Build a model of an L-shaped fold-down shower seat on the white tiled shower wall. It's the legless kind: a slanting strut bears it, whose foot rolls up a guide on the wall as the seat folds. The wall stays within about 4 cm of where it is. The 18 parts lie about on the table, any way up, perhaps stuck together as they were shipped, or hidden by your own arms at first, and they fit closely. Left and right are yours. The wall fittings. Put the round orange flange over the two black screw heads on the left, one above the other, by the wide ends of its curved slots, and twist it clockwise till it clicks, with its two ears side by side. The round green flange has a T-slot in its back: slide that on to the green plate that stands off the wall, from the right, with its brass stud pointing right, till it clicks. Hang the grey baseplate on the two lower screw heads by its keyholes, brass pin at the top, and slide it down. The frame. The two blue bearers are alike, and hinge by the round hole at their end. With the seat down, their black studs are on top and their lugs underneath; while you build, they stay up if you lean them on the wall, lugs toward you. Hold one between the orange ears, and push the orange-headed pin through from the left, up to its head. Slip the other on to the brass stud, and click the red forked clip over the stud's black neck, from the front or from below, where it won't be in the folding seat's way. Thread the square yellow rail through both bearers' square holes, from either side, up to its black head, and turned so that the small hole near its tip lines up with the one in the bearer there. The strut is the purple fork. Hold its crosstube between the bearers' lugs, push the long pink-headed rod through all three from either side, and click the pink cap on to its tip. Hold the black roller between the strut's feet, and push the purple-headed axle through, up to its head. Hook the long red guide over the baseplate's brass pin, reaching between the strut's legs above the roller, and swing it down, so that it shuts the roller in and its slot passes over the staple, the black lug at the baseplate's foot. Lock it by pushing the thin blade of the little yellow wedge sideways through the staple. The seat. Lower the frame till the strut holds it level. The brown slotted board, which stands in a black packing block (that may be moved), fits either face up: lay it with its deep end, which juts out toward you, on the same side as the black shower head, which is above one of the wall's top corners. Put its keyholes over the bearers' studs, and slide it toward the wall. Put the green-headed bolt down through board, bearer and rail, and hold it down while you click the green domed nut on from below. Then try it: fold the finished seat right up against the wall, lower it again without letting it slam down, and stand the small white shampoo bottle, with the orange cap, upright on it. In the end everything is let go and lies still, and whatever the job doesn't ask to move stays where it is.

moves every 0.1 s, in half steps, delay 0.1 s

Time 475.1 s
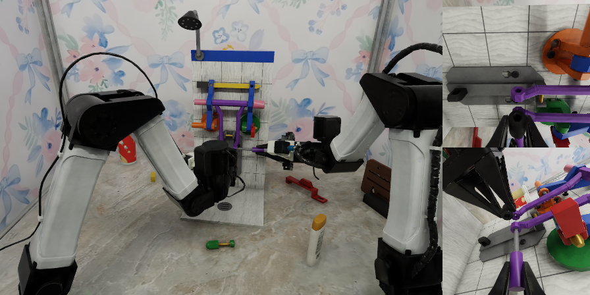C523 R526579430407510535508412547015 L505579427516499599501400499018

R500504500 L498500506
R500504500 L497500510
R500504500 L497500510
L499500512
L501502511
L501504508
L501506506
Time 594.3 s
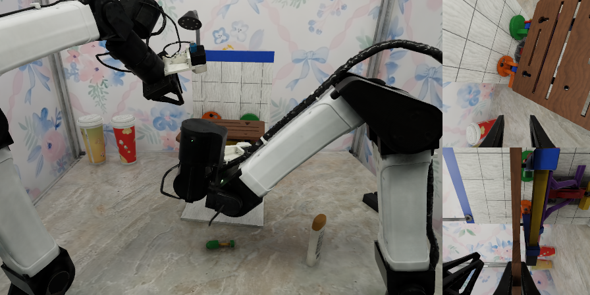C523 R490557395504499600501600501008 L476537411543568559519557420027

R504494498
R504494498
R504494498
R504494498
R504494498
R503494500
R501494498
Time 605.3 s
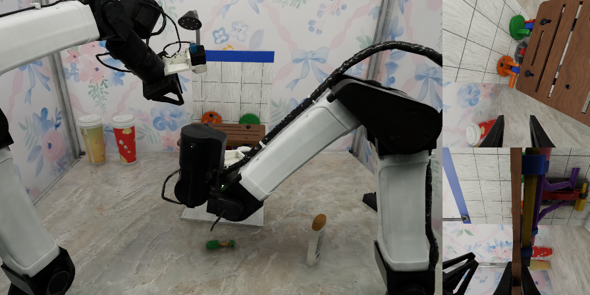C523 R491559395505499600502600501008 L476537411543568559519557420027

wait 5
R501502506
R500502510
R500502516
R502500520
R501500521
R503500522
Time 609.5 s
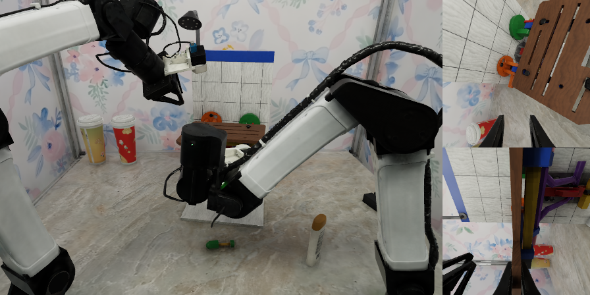C523 R490559398501499600502600501008 L476537411543568559519557420027

R506500505498502499493
R503498502500500500493
R497496500500498500493
R497496500
R497496500
R497496500
R499496502500496500493
R500496503500494500493
R502496504500492500493
R503498505500490500493
R506498505500488500493
R508498506500486497493
R505498507500488497493
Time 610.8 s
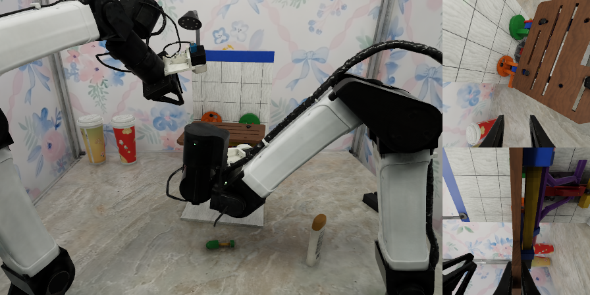C523 R490559398499499600501600501008 L476538411543568559519557420027

R503498505500492497493
R500498503500494497493
R500498503500494497493
R500498503500494497493
R500498503500494497493
R500498503500494497493
R500498503500494497493
R500494500500496500527
R501492496500500500527
R501492496500500500520
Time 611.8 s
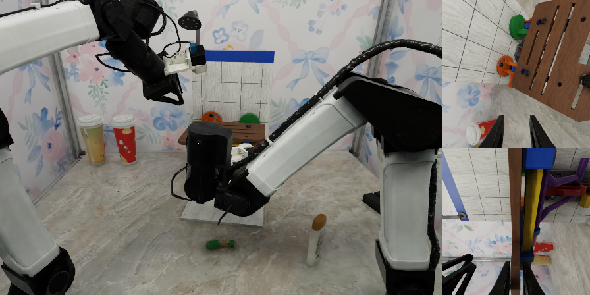C523 R491560399497499600502600501033 L476538411543568559519557420027

R500488490
R500488490
R500488490
R500486490
R500486490
R501488493
R502486494
R502488494
R501488496
R501488496
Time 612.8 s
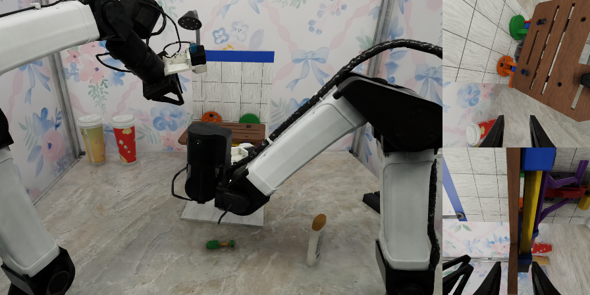C523 R491560399497500600503600500034 L476538411543568559519557420027

R501488496
R501488498
R501492498
R500496500
hold
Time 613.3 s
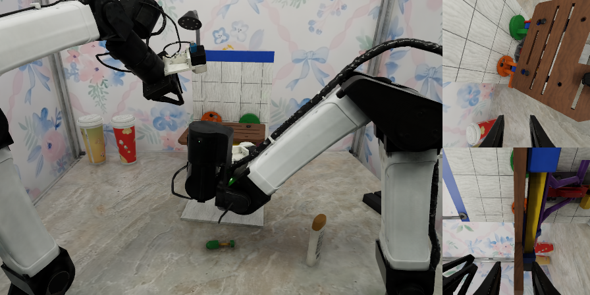C523 R491559399497499600501600501034 L476538411543568559519557420027

hold
hold
R497500475
R497500449
R499500433500498500500
R509504433500498497500
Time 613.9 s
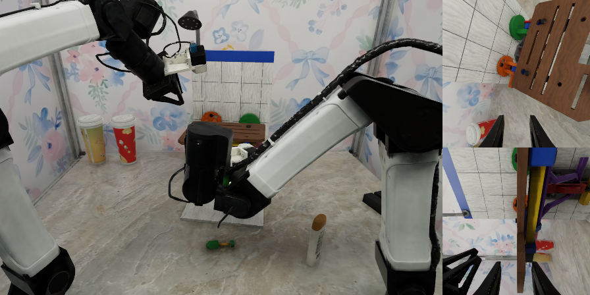C523 R489557392495499600500600501034 L476538411543568559519557420027

R534498463507490485500
R549492490513482474500
R553482506516474467500
R542472508519466466500
R534472509521462463500
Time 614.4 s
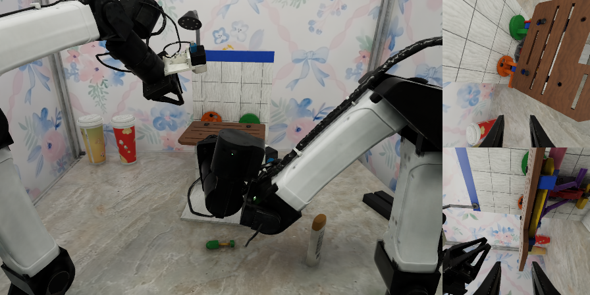C523 R498554387485494599511599508034 L476538411543568559519557420027

R525482504522458459500
R518490504521456453500
R514494501521456450500
R510500500520456449500
R505510497519454446500
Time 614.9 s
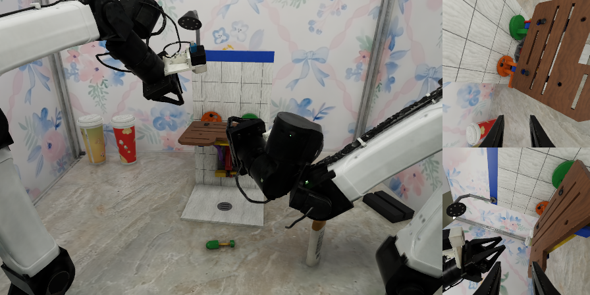C523 R508544388463485592524594525034 L476538411543568559519557420027

R501520496517454442500
R499526492516454441500
R495532491513456444500 L497518475493496502511
R490540490511458447500 L493534451488494506511
R486546489508460451500 L488546435484490508506
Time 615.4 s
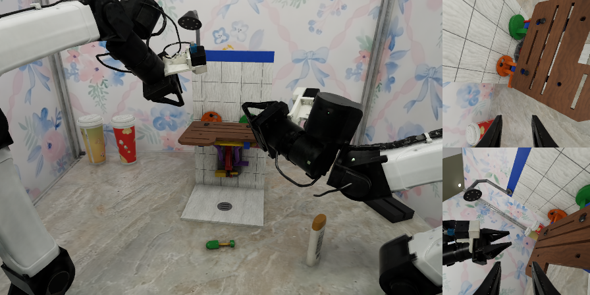C523 R514539389443484580539581544034 L476540409542570558518556419037

R486542489506462454500 L485546422482488506500
R489532489508462458500 L482546422481484508500
R493520489507466462500 L483548428481484508500
R496506489509466466500 L487554429480482512500
R497502488509464469500 L489562430478482516500
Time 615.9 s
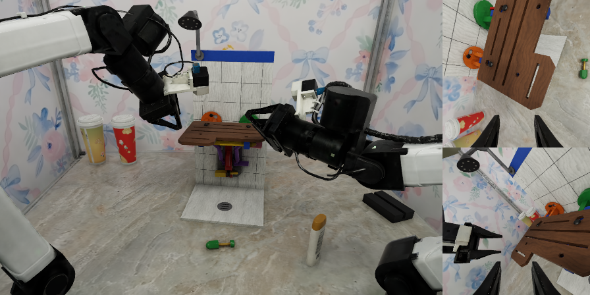C523 R516542389428495569548568555034 L476549395537578550518547414037

R497502488508466471500 L492560433478482516500
R498506486509466469500 L494564437478482518500
R497504485509464469500 L499566440477480520500
R501504486509466472500 L500564444478482521500
R500504484509466472500 L507572455476482524500
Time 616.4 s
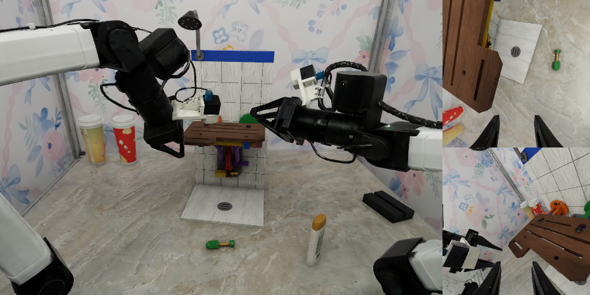C523 R519540389418504557550555567034 L479560381527588540516537408037

R498508486509466469500 L514580463476482527500
R499510489506468469500 L518580468478484528500
R500510490506468469500 L521582473479486527500
R501514488506468469500 L522580482479488524500
R503514487507468472500 L523576487480490522500
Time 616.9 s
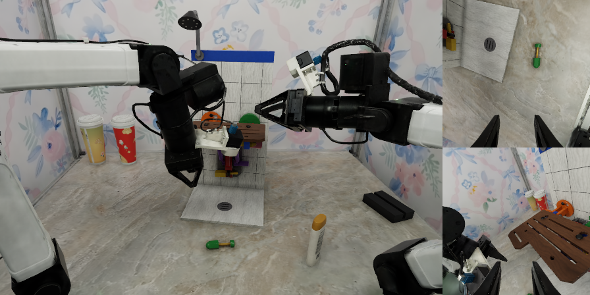C523 R520538389412515544547540579034 L486575375511596527515525404037

R504514488507468472500 L523578493481492518500
R506516487505468471500 L527578495480496512500
R504516488504470472500 L527572498482496506500
R506518487505470471500 L521578496480500500500
R507520485504470472500 L514582496480500497500
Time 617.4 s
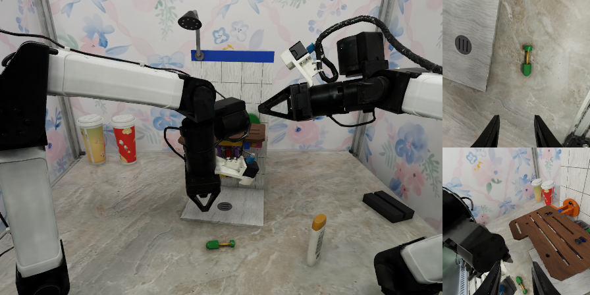C523 R522538388410528532539526588034 L493590376503599516514515402037

R508522486503472474500 L509580492481502495500
R507522488499478482500 L507554498485502496500
R508522486499478482500 L506546499491502498500
R508520486499478482500 L504540501
R509514489500478480500 L496544499
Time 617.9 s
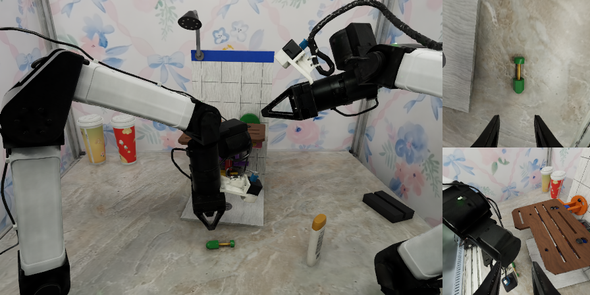C523 R523539387411540523531515594034 L495601375507599509513508401037

R507514491498480486500 L491540498
R513520487500476480500 L490526500
R517522485501472476500 L490516500
R513518487500474480500 L488512499
R515522484498478483500 L488512496496500505500
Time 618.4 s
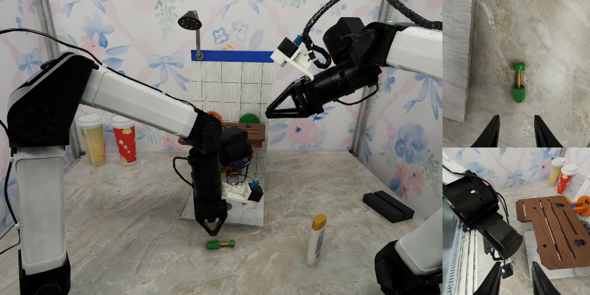C523 R524538386415550514518504598034 L496604376508599509513508401037

R519526482498480483500 L487512494496500505500
R521524486498480483500 L485512493495500506500
R521522489500480484500 L487510494496500505500
R515520491494486488500 L491506495
R512518491491492493500 L491504495
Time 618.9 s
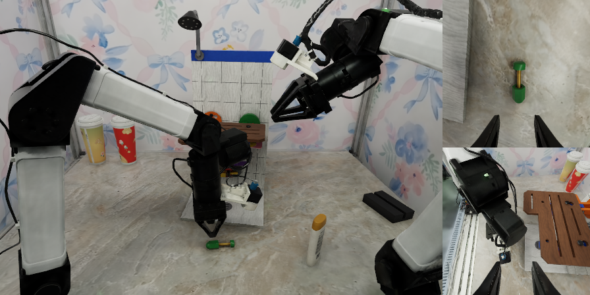C523 R527540384418558507506497600034 L495606375507599508513507401037

R507514495490498497500 L495502496
R504512498488500499500 L497500498
R503510500488502499500
R503510500488502499500
R503508502490502500500
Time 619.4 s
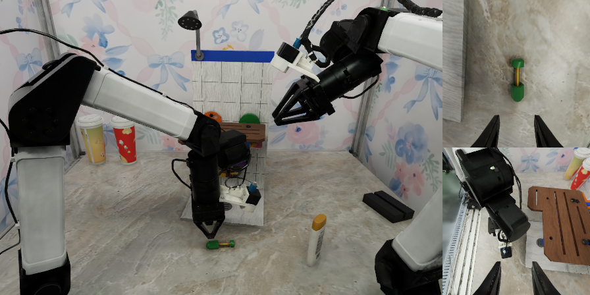C523 R528542383420559504504498600034 L494606375506600507513507401037

R502504501492502501500
hold
R498496499
R498496499
R497496500
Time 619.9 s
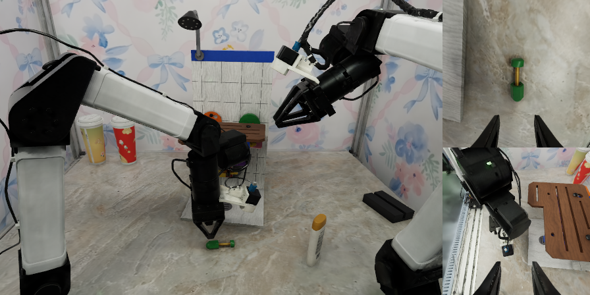C523 R528543384420560503505501600034 L494606375506600507513507401037

hold
hold
hold
hold
hold
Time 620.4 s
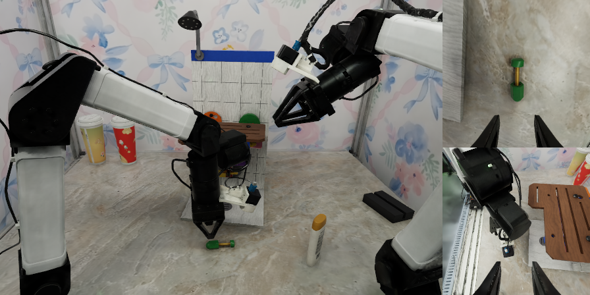C523 R528542384419559503505502600034 L494606375506600507513507401037

L502518501
L502534504
L503532505
L508534509
L511530511
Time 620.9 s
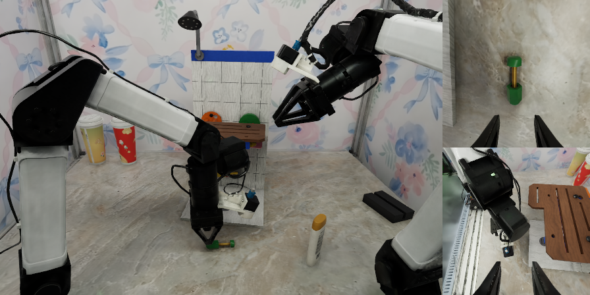C523 R528542384419559503505502600034 L493610374504600506513506401037

L513532510
L511524509
L510520510
L510518510
L508520509
